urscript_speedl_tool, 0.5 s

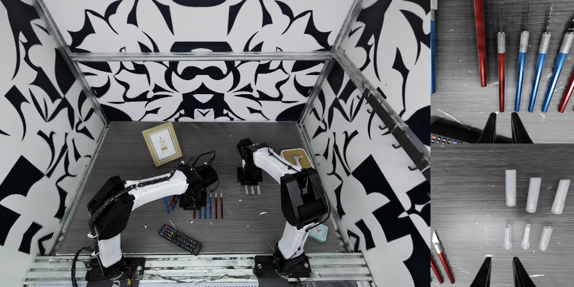R 147 824 432, -3 100 0, 100 3 1, 23. L -76 835 329, -1 100 -1, 100 1 1, 19. Camera 885, 1 78 63, 100 -1 0

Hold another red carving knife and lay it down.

speedl(in_tool([-0.029, -0.100, -0.048, 0.33, 0.00, 0.01]), a=5) # right
rq_move(193) # right
speedl(in_tool([0.081, -0.029, 0.032, 0.01, 0.00, 0.07]), a=5) # left
rq_move(202) # left
